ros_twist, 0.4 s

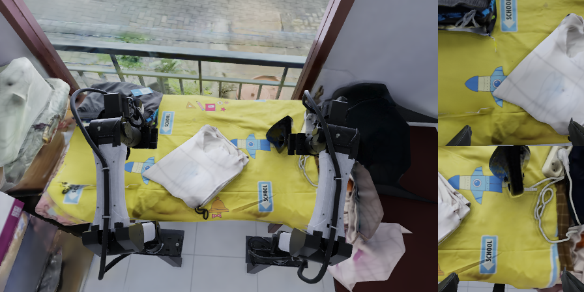R 284 -259 300, 46 1 -89, 6 -100 1, 88. L 273 267 290, 48 -1 -88, 3 -100 2, 87. Camera -142 -5 976, 51 2 -86, 7 -100 2

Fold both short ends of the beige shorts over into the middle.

right_twist: {linear: {x: 0.083, y: 0.100, z: -0.068}, angular: {x: 0.12, y: 0.10, z: 0.31}}
right_gripper: {position: 0.076}
left_twist: {linear: {x: -0.037, y: -0.022, z: -0.085}, angular: {x: -0.13, y: -0.06, z: 0.38}}
left_gripper: {position: 0.076}
